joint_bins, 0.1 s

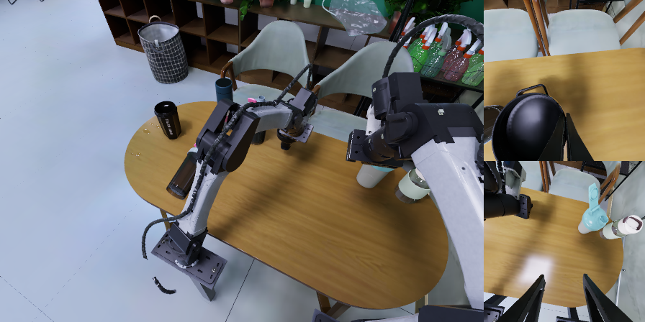R joints 28 89 100 -71 11 12, 334 -90 292, 53 7 -85, 22 -97 5, 55. L joints -15 122 96 -26 -2 -8, 535 94 97, 59 -12 -80, -13 -99 5, 5. Camera -119 3 714, 56 28 -78, 46 -89 0

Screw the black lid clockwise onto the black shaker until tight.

128 128 128 128 128 128 153 128 128 128 128 128 128 0
